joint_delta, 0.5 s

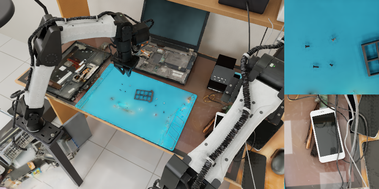R joints -13 77 98 -84 -6 -10, 277 -357 305, 46 0 -89, -2 -100 -1, 94. L joints -30 121 108 -76 0 -33, 356 105 110, 2 0 -100, 6 -100 0, 23. Camera -178 -288 809, 53 31 -79, 51 -86 0

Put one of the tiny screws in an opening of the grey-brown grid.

L498500498488504489499
